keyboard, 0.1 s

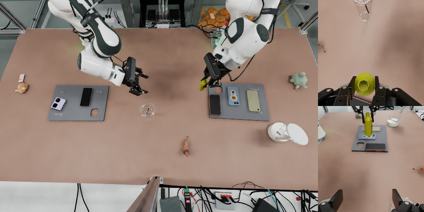R -82 778 405, 76 65 0, 0 0 -100, 89. L 229 780 414, -39 92 -9, -24 -1 97, 36. Camera 1048, -2 94 34, 100 3 0

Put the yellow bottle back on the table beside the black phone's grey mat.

L> a24 e2 x35
